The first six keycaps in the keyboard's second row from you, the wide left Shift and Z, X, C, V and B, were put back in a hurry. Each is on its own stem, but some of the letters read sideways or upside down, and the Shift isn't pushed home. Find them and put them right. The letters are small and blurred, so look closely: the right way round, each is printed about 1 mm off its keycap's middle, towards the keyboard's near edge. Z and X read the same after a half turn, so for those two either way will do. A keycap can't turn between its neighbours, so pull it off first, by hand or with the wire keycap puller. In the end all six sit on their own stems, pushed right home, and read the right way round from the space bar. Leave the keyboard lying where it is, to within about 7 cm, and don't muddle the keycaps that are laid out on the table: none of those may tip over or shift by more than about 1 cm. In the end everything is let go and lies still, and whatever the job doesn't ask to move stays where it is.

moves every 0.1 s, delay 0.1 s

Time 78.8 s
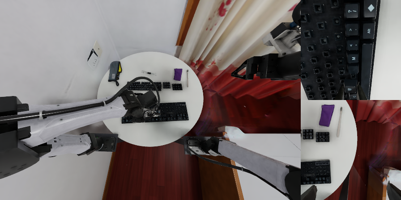C568 R589567302500589545600501499092 L484633278505600503495503400015

L504495478505539498500
L504497468504529497500
L502500465502523497500
L501501467502519497500
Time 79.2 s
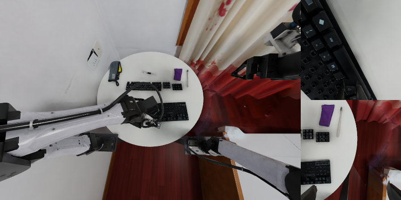C568 R589567302500589545600501499092 L486633270507600504455507411015

L501501470502516497500
L500500475502512497500
L497505485501512500500
L495508492500512502500
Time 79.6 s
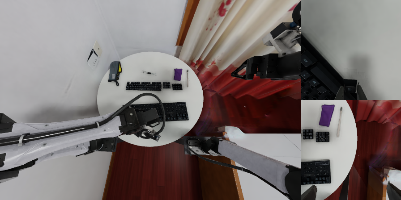C568 R589567302500589545600501499092 L486634262509600503443508418015

L494508496500511503500
L493511496500511504500
L493512496499511504500
L492513496499512505500
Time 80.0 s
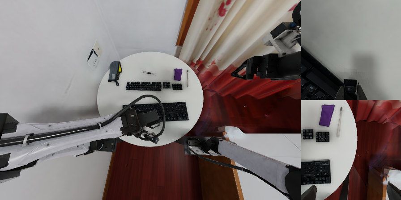C568 R589567302500589545600501499092 L486635261507600502436506423015

L493511496499511504500
L493511496499513504500
L493510496499515504500
L494509496500512503500
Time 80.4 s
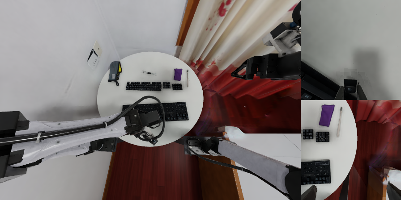C568 R589567302500589545600501499092 L485637261503600501429503430015

L495506497500508502500
L495504497500505501500
L495504497500503501500
L495504497
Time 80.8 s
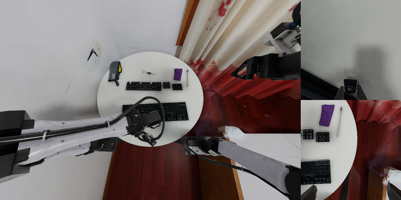C568 R589567302500589545600501499092 L485638261502600501424502435015

L495504497
L496503497
L498502498
hold
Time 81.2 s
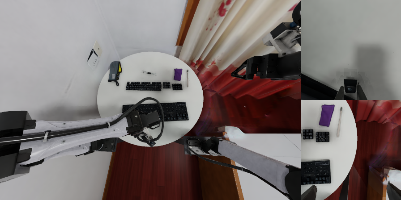C568 R589567302500589545600501499092 L483639260501600501423501436015

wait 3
L500501500499500500500
L499503499499500501500
L499503499
L498503500
L498504500499500502524
L498504500499500502524
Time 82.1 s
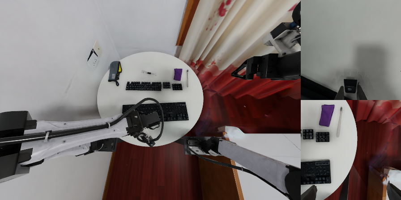C568 R589567302500589545600501499092 L483640260501600501423501437020

L498504500499477502513
L499503500499455501500
L499502500499436501500
L499502500499426501500
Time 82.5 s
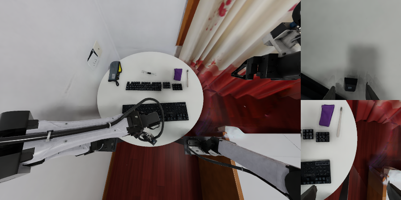C568 R589567302500589545600501499092 L483640260500600500438500422038

L499502500499421501500
L500502500499419501500
L500502500499417501500
L500502500499417501500
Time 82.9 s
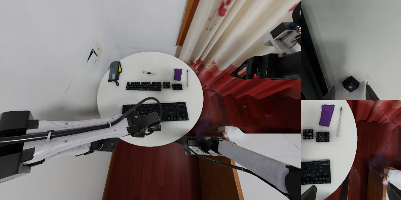C568 R589567302500589545600501499092 L483640260499600500506500400038

L501502500499417501500
L501501500499417500500
L502501500499416500500
L502500501499416500500
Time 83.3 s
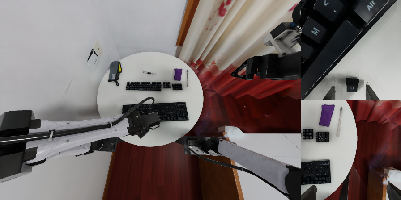C568 R589567302500589545600501499092 L482641260499600500574501433038

L502500501499416500500
L502500501499416500500
L502500501499416500500
L502500501499416500500
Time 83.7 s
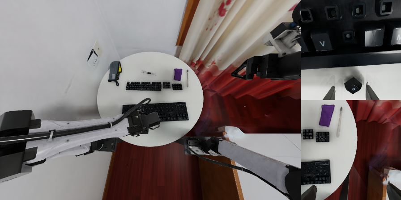C568 R589567302500589545600501499092 L483641259499600499599501514038

L502500502499438500500
L501500502499461500500
L501500502499479500500
L501500501499488500500
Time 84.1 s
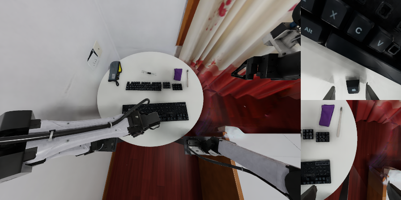C568 R589567302500589545600501499092 L483641259499600499583501556038

L501500501499492500500
L501500501499495500500
L501500501499497500500
hold
